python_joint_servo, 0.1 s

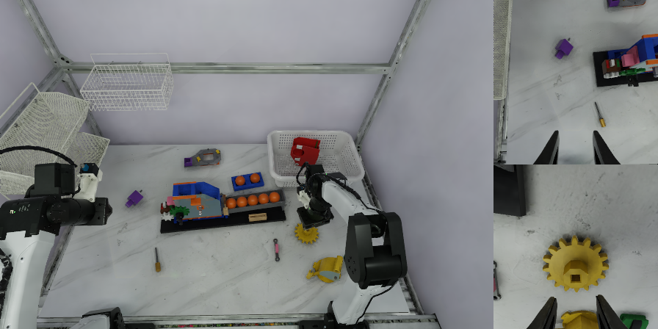R joints 5 100 71 -61 0 -10, 309 -276 63, 0 0 -100, 26 -96 0, 38. L joints 7 64 80 -74 4 5, 251 326 269, 52 0 -85, 0 -100 1, 31. Camera -120 -41 891, 65 -2 -76, -2 -100 1
right.servo_j([0.088, 1.752, 1.233, -1.060, 0.003, -0.175])
right.gripper.move(0.038)
left.servo_j([0.125, 1.113, 1.391, -1.299, 0.066, 0.094])
left.gripper.move(0.031)

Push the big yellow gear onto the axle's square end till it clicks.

right.servo_j([0.088, 1.771, 1.191, -0.991, 0.004, -0.179])
right.gripper.move(0.039)
